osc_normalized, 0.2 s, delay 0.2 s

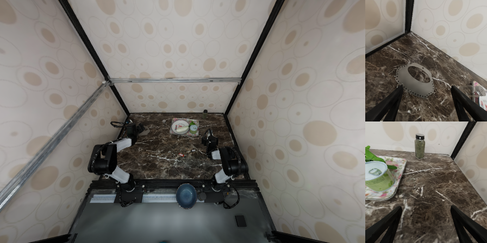R 375 -310 73, 87 -17 -46, -12 -98 13, 95. L 446 341 131, 85 19 -49, 40 -85 36, 87. Camera -127 -60 903, 64 -1 -77, 0 -100 0

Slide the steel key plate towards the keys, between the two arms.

[0.000, 0.000, 0.000, 0.000, 0.000, 0.000, -1.00, 0.111, 0.012, -0.043, -0.249, 0.193, 0.223, -0.74]
